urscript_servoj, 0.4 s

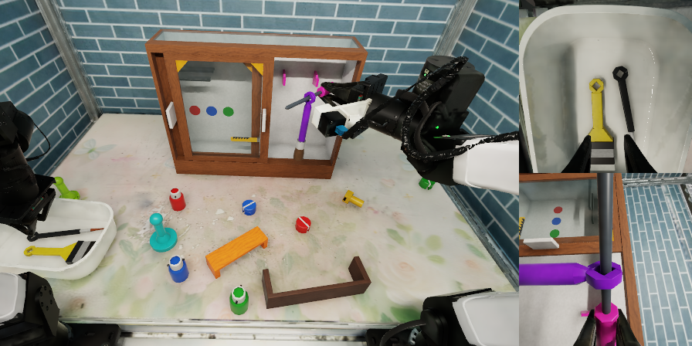R joints 10 69 38 31 -35 -88, 354 -141 301, 70 71 -1, 3 -2 100, 18. L joints 22 77 48 -56 -11 -67, 194 418 84, 0 21 -98, 100 -2 -1, 33. Camera -118 -12 522, 74 -2 -68, 1 -100 3
servoj([0.1776, 1.2032, 0.6601, 0.5390, -0.6147, -1.5388]) # right
rq_move(207) # right
servoj([0.3797, 1.3480, 0.8394, -0.9779, -0.1993, -1.1633]) # left
rq_move(166) # left

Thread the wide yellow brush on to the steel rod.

rq_move(245) # right
servoj([0.3734, 1.3498, 0.8463, -1.0460, -0.2195, -1.1771]) # left
